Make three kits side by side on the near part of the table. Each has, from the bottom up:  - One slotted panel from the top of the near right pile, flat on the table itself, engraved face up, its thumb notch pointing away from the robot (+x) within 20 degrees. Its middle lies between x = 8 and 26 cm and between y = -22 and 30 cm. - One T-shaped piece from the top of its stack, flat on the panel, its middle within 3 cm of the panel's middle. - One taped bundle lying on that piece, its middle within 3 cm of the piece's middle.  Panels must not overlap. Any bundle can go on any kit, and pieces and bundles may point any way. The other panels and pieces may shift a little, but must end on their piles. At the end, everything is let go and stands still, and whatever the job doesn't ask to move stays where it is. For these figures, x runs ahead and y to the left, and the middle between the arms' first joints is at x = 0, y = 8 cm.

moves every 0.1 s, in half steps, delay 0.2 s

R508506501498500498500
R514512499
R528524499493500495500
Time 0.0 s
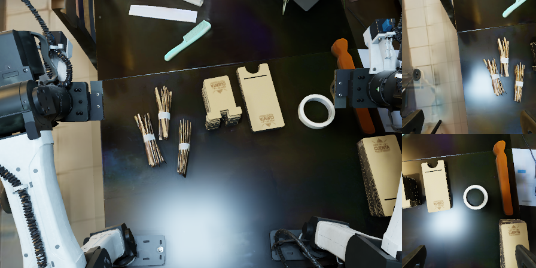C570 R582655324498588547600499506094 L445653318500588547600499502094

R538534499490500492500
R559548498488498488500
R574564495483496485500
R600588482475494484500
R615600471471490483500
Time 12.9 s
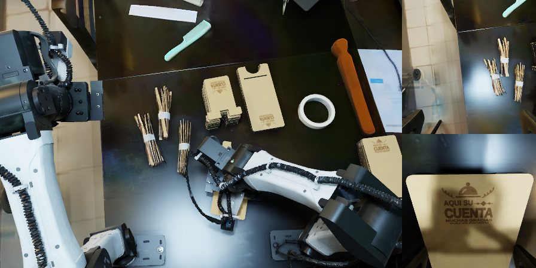C570 R526729290501600501401501516089 L445653318500588547600499502094

R493508495
R493508495
R495506495498500502514
R495506497498500502505
R495506497
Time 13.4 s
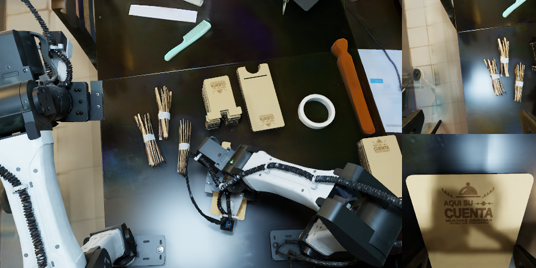C570 R526729290500600501401500516090 L445653318500588547600499502094

R497506496
R497506494
R499504494
R499504494
R499504494
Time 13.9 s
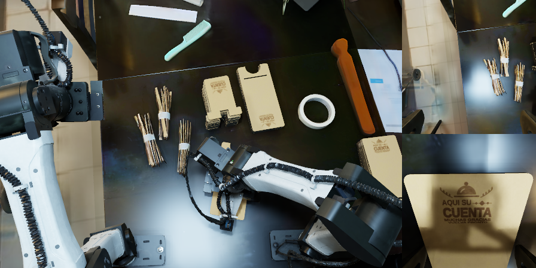C570 R525730290500600501401500516093 L445653318500588547600499502094

R499504494
R497504494
R497504494
R497504494
R499502494
R499502494
R499502496
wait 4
R498494498
R498488498
R496476501
R496462501
R494436501
R494414503
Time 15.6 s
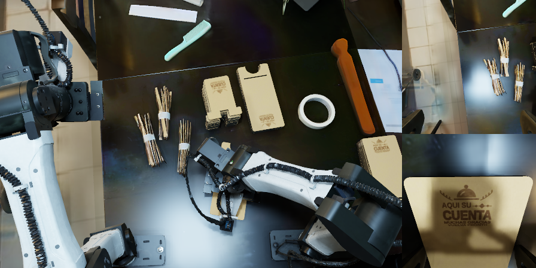C570 R525729290500600500401500516093 L445653318500588547600499502094

R491392516500526502500
R490380526500550502500
R491392540498578500500
R498408545496596499500
R505428550493606497500
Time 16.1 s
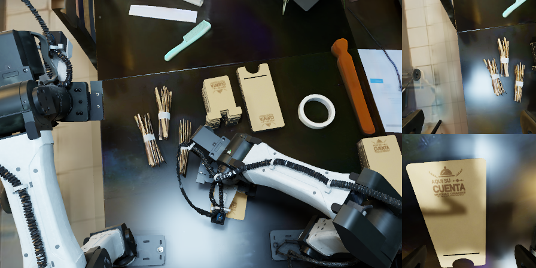C570 R520713295496600503405495530093 L445653318500588547600499502094

R505444550491610496500
R503452552491612496490
R502452555493612497490
R504454558496614499493
R507456560498614500500
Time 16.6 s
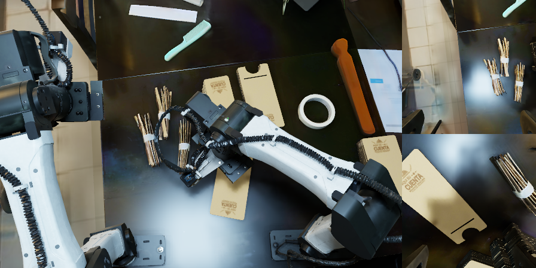C570 R517702307495600503447495584084 L445653318500588547600499502094

R509458561498614500500
R510460565498614500500
R512460567498614500500
R516462566498614500500
R520466566498614500500
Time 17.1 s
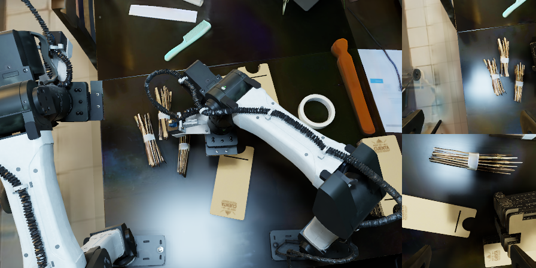C570 R516696319494600505510496599083 L445653318500588547600499502094

R522468565498614502500
R526472566498614502500
R528476568500614502500
R527482568500614502500
R527490570500612502500
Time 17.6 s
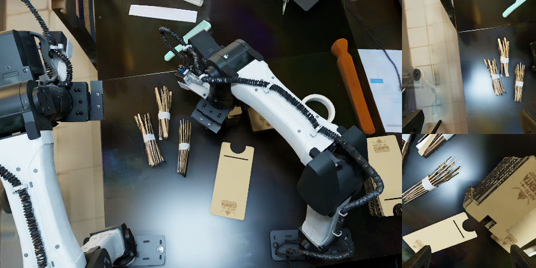C570 R516693330494600507565499576083 L445653318500588547600499502094

R524508565500598502500
R523526561500586502500
R518536545502558500500
R507536539506536499500
R502528534508520499500
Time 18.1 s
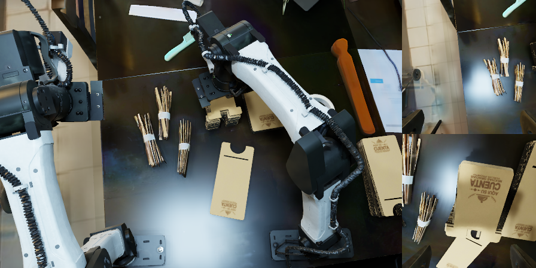C570 R518697338496600505595503532083 L445653318500588547600499502094

R503526528508512499500
R505520526508510499500
R508512523508508497500
R508504523508506497500
R508502521508506497500
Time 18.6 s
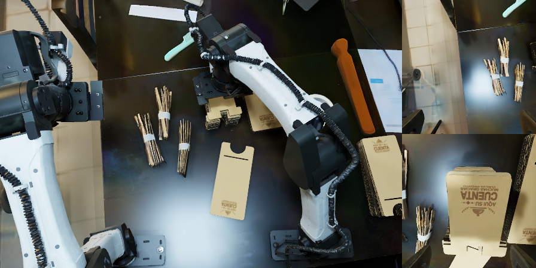C570 R517702340495600506597503526083 L445653318500588547600499502094

R510502521508506497500
R509502519508506497500
R509502519508506497500
R509502519508506497500
R509500519508504497500
R509500519506504497500
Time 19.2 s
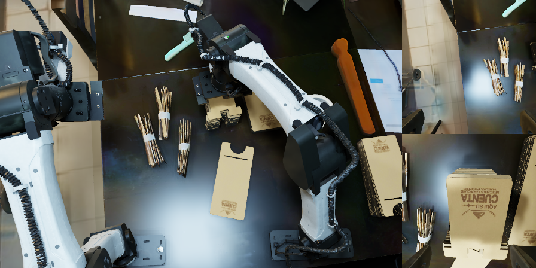C570 R517702340495600506597503525083 L445653318500588547600499502094

R511500516506504497500
R511500516506504497500
R511500516506504497500
R511500516506504497500
R511500516505504495500
R511500516505504495500
R509500515506504497500
R506500513506504497500
R506498513506504497500
R508500511504504497500
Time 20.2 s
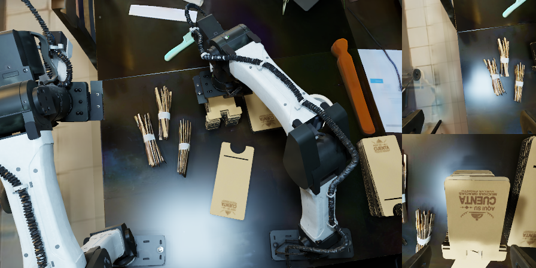C570 R517702341495600507597503525083 L445653318500588547600499502094

R508498511504504497500
R508498511504504497500
R508498511504504497500
R508498511504504497500
R508500511504504497500
R506498509
R503498508
R501498506
R501500506
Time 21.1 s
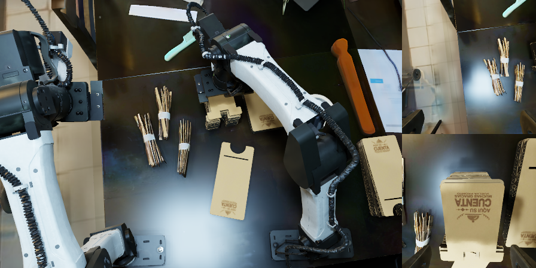C570 R518702342496600508597502523083 L445653318500588547600499502094

R499498506
R499500506
R499498504
R499498504
R499498504
R499498504
R499498504
R499498504
R499504504
R499512504
R500520502
R502530498
R503530495
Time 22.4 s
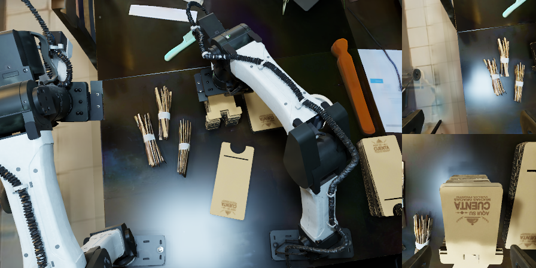C570 R518703343496599509597502523083 L445653318500588547600499502094

R502524498
R500518500
R500516500
R502512498
R502510498
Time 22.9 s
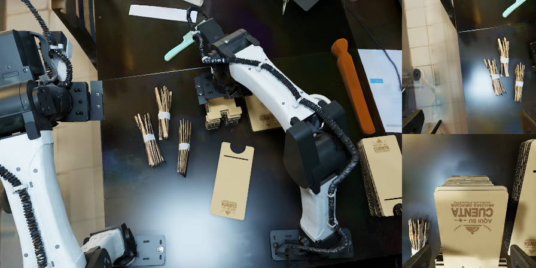C570 R518706343496599510597502523083 L445653318500588547600499502094

R503510495
R503510495
R503510495
R503508495
R503508495
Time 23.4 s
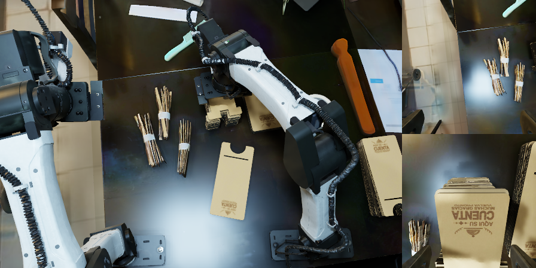C570 R518707343496599510597502523083 L445653318500588547600499502094

R503508495
R503508495
R505508495
R503508495
R503506495
R502504498
R502502498
R502502498
R502502498
R502502498
R502502498
R502502498
R502502498
R502502498
R502502498
R502504498
R502504498
hold
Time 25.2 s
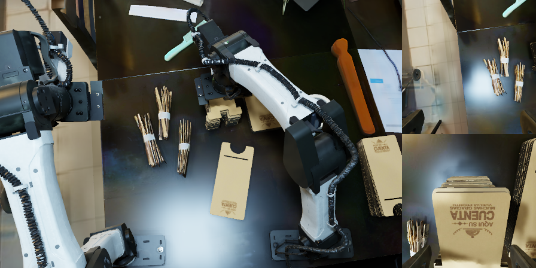C570 R518708343496600509597502523083 L445653318500588547600499502094

hold
hold
hold
R500498502502500500476
R500498502502498500476
R500498500500500500488
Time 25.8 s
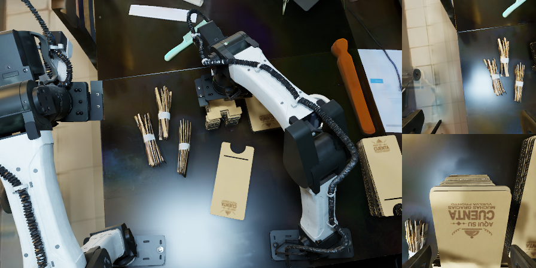C570 R518708342497600509597501523069 L445653318500588547600499502094

R500498500500500500494
R500498500500500500494
R500498500500498500494
R500498500500498500504
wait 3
R500490500
R498482500
R498464500
R498448502
R501426486500502500500
R506412466498506498500
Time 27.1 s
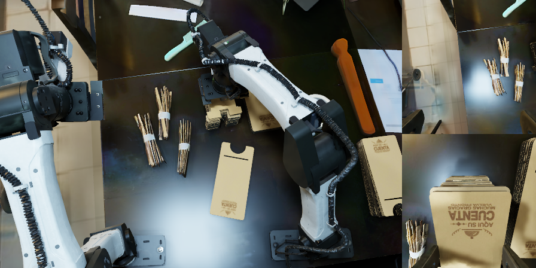C570 R518705344496599510597502523066 L445653318500588547600499502094

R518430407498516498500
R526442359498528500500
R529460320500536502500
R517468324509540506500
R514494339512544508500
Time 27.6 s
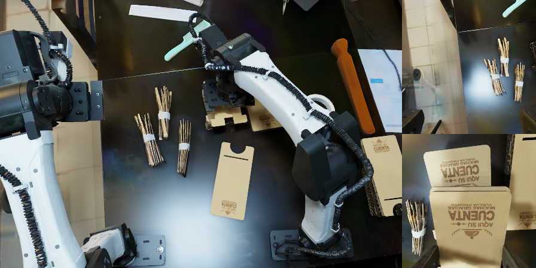C570 R523700322501600505599499512062 L445653318500588547600499502094

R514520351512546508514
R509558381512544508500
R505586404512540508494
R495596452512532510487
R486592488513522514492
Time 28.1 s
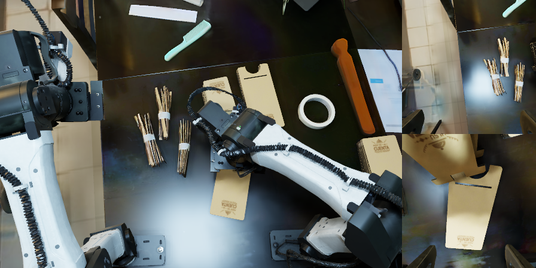C570 R527710293505600505600496495068 L445653318500588547600499502094

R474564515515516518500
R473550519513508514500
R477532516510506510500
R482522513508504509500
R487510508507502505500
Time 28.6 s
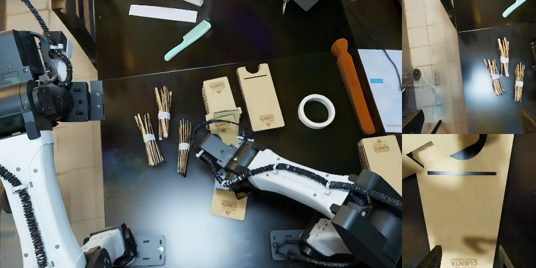C570 R527725290502600508599499486061 L445653318500588547600499502094

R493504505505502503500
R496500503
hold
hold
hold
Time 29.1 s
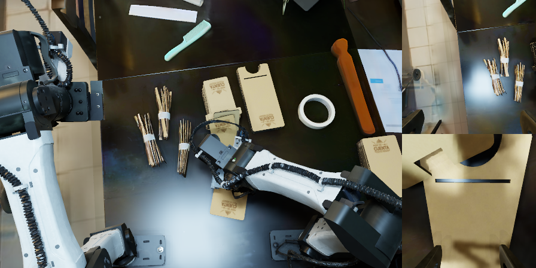C570 R525727292500600510599502485061 L445653318500588547600499502094

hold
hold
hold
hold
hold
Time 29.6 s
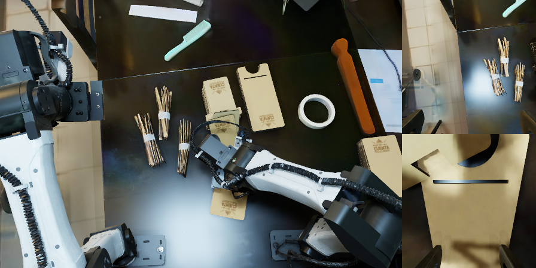C570 R526727292500599510599501484061 L445653318500588547600499502094

R498494500504496499523
R496492503506494499523
R497486507512492498513
R496480511516490497500
R493470519526484495500
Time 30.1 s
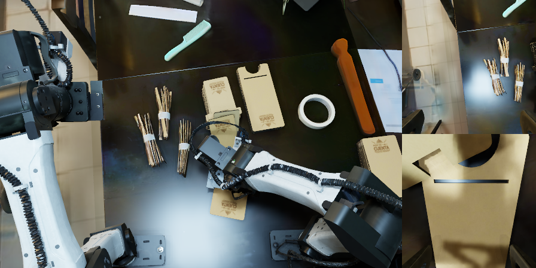C570 R526727292501599512599500486083 L445653318500588547600499502094

R493460528534478496500
R492452544546470494500
R490448559556464494500
R489452573564462495500
R487456584568460496500
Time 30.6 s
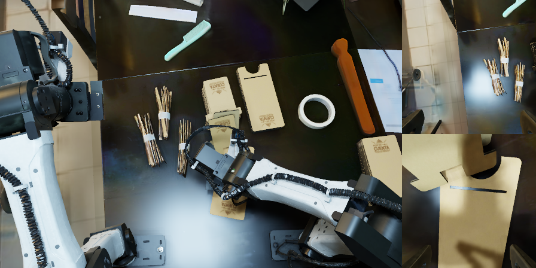C570 R525722295502595531600498498083 L445653318500588547600499502094

R481460589565462499500
R475462590562466503500
R470462583552472507500
R471462574544476508500
R473460562536482510500
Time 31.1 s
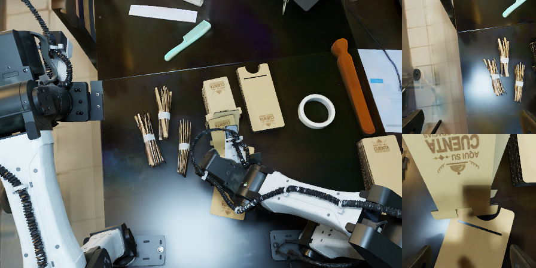C570 R526721307495579560598492519083 L445653318500588547600499502094

R474462549530486511500
R479466540524490510500
R482468534520492509500
R485470527518496507500
R486472523514496508500
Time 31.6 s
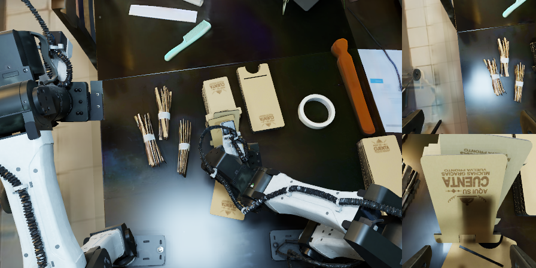C570 R524720312489573568597491525083 L445653318500588547600499502094

R489474518511498506500
R491476518509498506500
R493478516509498506500
R493478516509498506500
R491478516509498506500
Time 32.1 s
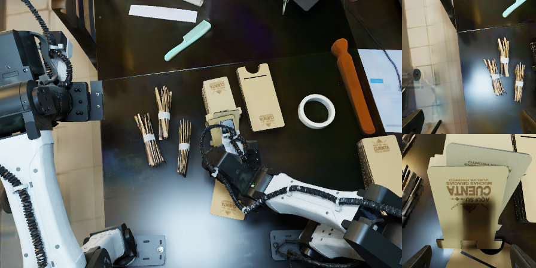C570 R523719313488571569596491525083 L445653318500588547600499502094

R491476516509500506500
R491476516509500506500
R491476516509500506500
R491476516509500506500
R491476516509500506500
R491476516509500506500
R490482522509500506500
R488488526509498504500
R489498530507498503500
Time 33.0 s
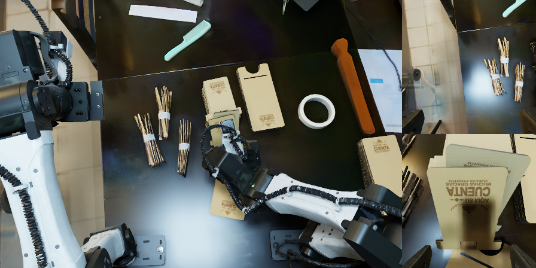C570 R523719314487570571596492525083 L445653318500588547600499502094

R487508531
R488516526
R485514521
R483508517
R482506515
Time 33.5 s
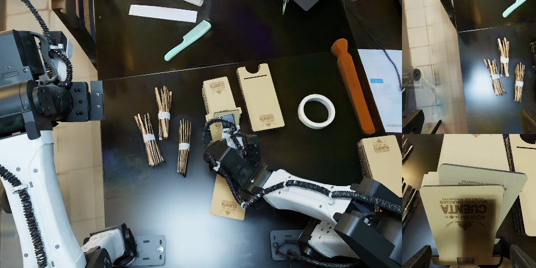C570 R523720318489568573597491524083 L445653318500588547600499502094

R484506513
R483504509
R483502507
R485504505
R485504505
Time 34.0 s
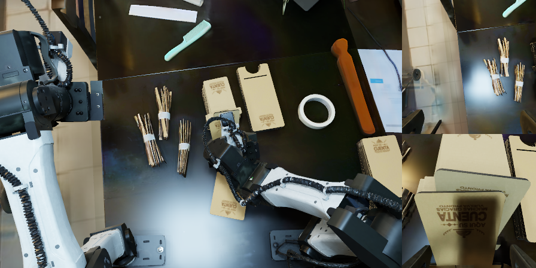C570 R523720320489567573597491524083 L445653318500588547600499502094

R485504505
R485504505
R485504505
R485504505
R485502505
R487496504
R489492506
R493494505
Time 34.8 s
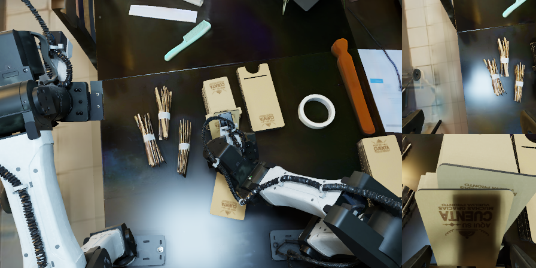C570 R522721320487568572596491526083 L445653318500588547600499502094

R493494505
R492494503
R492494503
R494494503
R494494503
R494494503
R492494503
R492494503
R494494503
R496496503
R496496503
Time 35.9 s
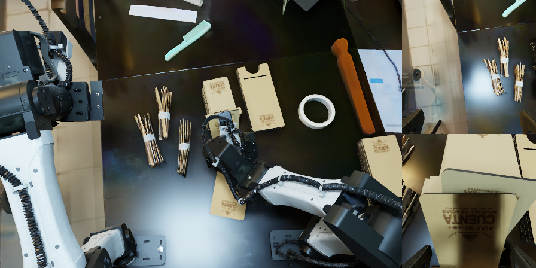C570 R522721320487568572596492526083 L445653318500588547600499502094

R496496503
R496496503
R496496503
R496496503
R496498503
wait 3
R500500500500500500475
R500500500500500500475
R500500500500500500486
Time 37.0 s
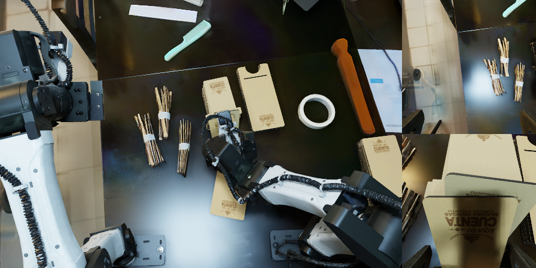C570 R521721320486568572596492526072 L445653318500588547600499502094

R500500500500500500493
R500500500500500500493
R500500500500500500493
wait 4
R500490500502500502490
R500482500
R501470496505500503504
R503458491505500505500
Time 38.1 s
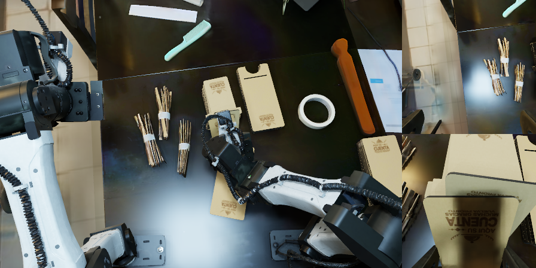C570 R521720320486568572596492526065 L445653318500588547600499502094

R506448479503500504490
R511448470500502498490
R515462459488506492504
R519478450479510487500
R531494444467518486490
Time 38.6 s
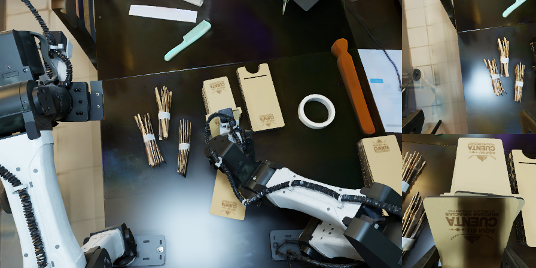C570 R519712319483566573596495527065 L445653318500588547600499502094

R538504438459524485490
R543514431447530487504
R543526423437532487500
R547542412427536489490
R552550405421538490490
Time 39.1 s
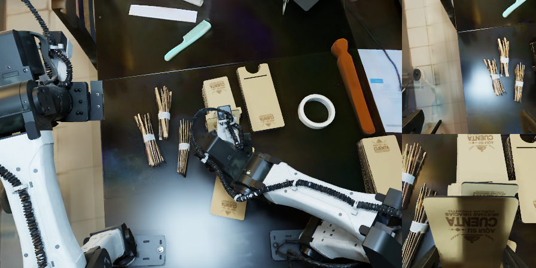C570 R519708312490580560598499517065 L445653318500588547600499502094

R554552403418540494504
R550552404416542499500
R543558409423536500490
R537562410429532501490
R529560424443522500504
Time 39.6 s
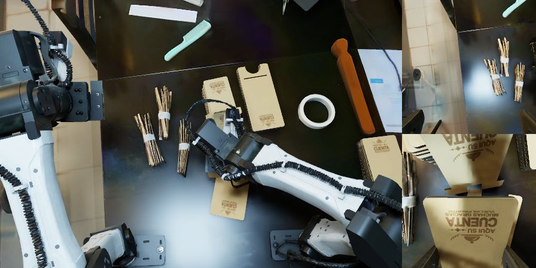C570 R522716301495598520600506495065 L445653318500588547600499502094

R528560432455516498500
R530556440466510494490
R528548450474506492490
R522532464483506495504
R521522470487506494500
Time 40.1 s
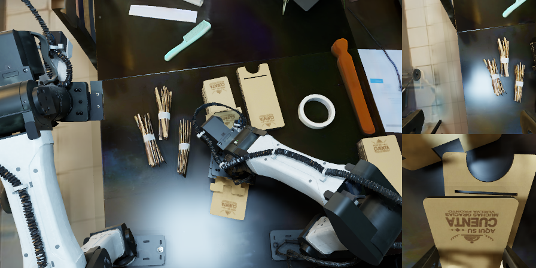C570 R523724295494600502599506488065 L445653318500588547600499502094

R523518469486506492490
R527516469486506492490
R527516469486506490504
R529516468486504490500
R529516468488504490490
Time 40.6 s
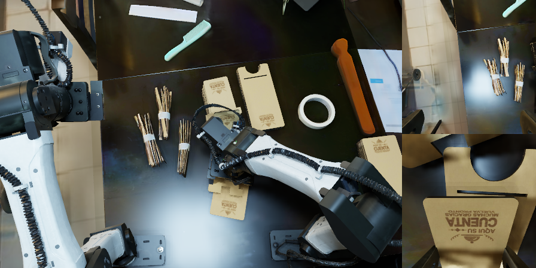C570 R522724296492600502599508488065 L445653318500588547600499502094

R529516468488504490490
R529516468488504490504
R529516468488504490500
R531516468486504488490
R525512471488504490490
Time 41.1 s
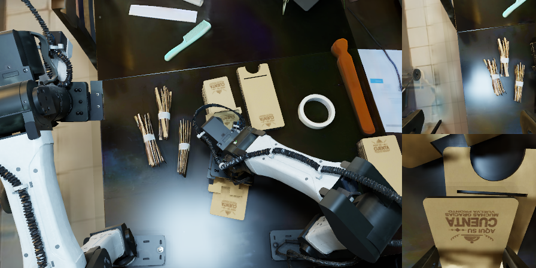C570 R523725295492600502599508487065 L445653318500588547600499502094

R522508476488504492504
R522508476490504492500
R522508476490504492490
R522508476490504492490
R522508476490504492504
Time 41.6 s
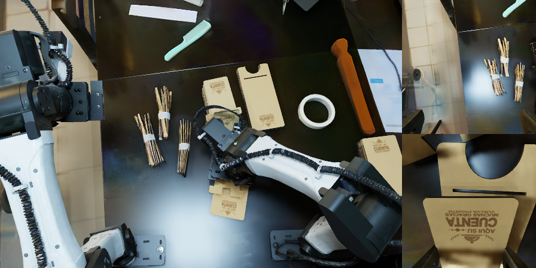C570 R523725295492600501599508487065 L445653318500588547600499502094

R522508476490504492500
R520508478490504492490
R517504481491502494490
R514502485493500495504
R512502488495500495500
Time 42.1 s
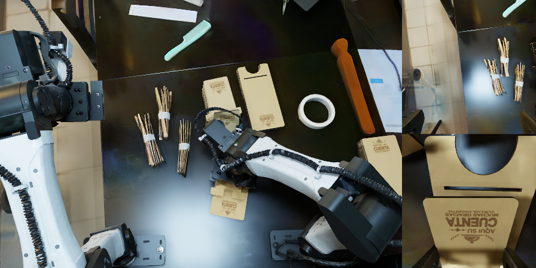C570 R524726293494600499599506485065 L445653318500588547600499502094

R510502490495500495490
R510502490495500495490
R510502490495500495504
R511502492
R509502492497500496490
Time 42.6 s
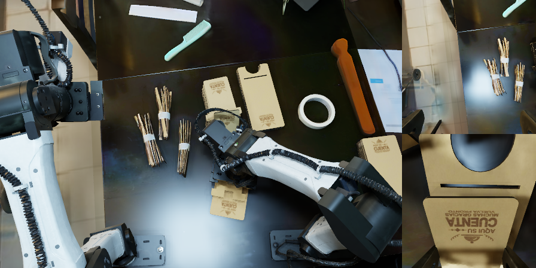C570 R525726293494600498599505485065 L445653318500588547600499502094

R507502493
R507502495497500496504
R505500495
R505500495498500498490
R505500495
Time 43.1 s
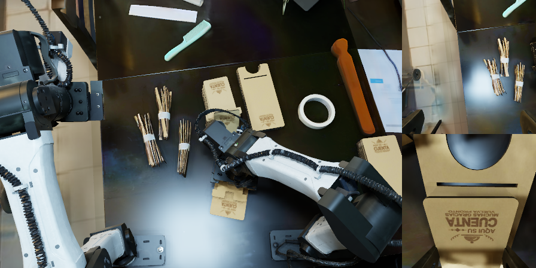C570 R525726293495600498599505485065 L445653318500588547600499502094

R505500495498500498504
R505500495
R505500495498500498490
R505500495
R504500497500500498504
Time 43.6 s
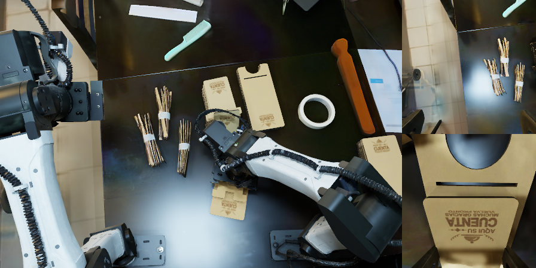C570 R525726292495600497599504485065 L445653318500588547600499502094

hold
R502500500500500498490
hold
R502506500500500500504
R500512502
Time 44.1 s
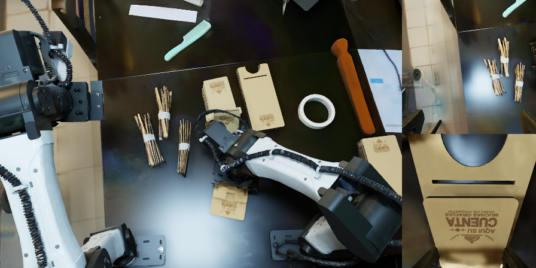C570 R526726292496600496599503485065 L445653318500588547600499502094

R500516502502500500490
R495516507
R492514510505502503504
R488512514507502505500
R486508515507500505490
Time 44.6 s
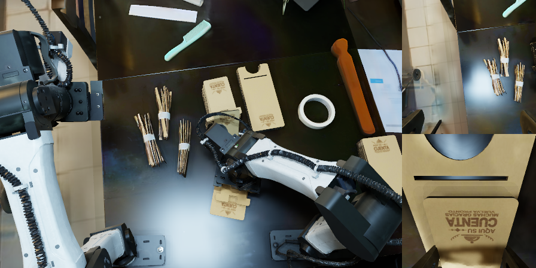C570 R528728290499600494599501485065 L445653318500588547600499502094

R486506515507500505490
R484504515507500505525
R484504515507500505525
R486504515507500505518
R486504515507500505500
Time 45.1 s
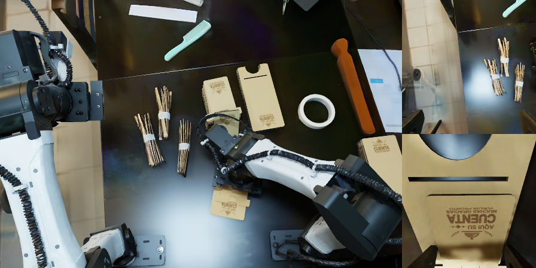C570 R528729290498600494599501484089 L445653318500588547600499502094

R486504515507500505500
R486504515507500505500
R486504513507500505500
R488502510505500503500
R491502508
R495500507
